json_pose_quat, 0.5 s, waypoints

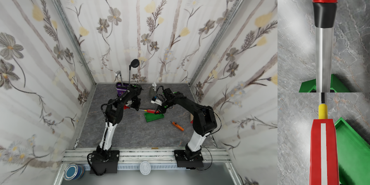R 304 -88 121, -12 60 -79, 84 -37 -41, 27. L 355 69 80, -18 -20 -96, 94 -34 -11, 12. Camera -112 73 897, 63 -2 -78, -1 -100 1
{"right": {"position": [0.304, -0.088, 0.121], "rotation": [0.306, -0.821, -0.471, -0.103], "gripper": 0.027}, "left": {"position": [0.355, 0.069, 0.080], "rotation": [0.028, 0.807, 0.575, -0.134], "gripper": 0.012}}

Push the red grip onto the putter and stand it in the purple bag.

{"right": {"position": [0.308, -0.080, 0.121], "rotation": [0.302, -0.820, -0.474, -0.103], "gripper": 0.000}, "left": {"rotation": [0.029, 0.807, 0.575, -0.132], "gripper": 0.000}}
